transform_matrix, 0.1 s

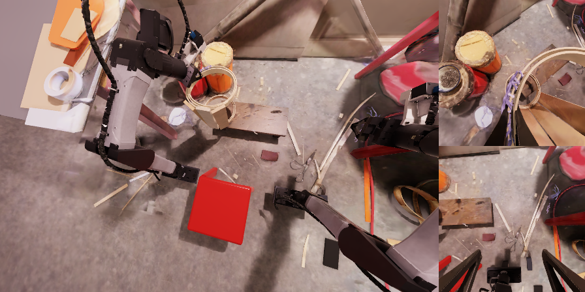R 276 -361 317, 48 -1 -88, -1 -100 1, 93. L 395 217 305, 48 -37 -80, -58 -81 2, 9. Camera 67 19 730, 17 14 -98, 21 -97 -11
right matrix: 0.878 -0.013 0.478 0.276 -0.007 -1.000 -0.014 -0.361 0.478 0.008 -0.878 0.317; gripper: 0.093
left matrix: 0.656 -0.585 0.477 0.395 -0.456 -0.811 -0.366 0.217 0.601 0.022 -0.799 0.305; gripper: 0.009

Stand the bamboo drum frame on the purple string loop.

left matrix: 0.730 -0.434 0.527 0.392 -0.350 -0.901 -0.256 0.260 0.586 0.003 -0.810 0.295; gripper: 0.000
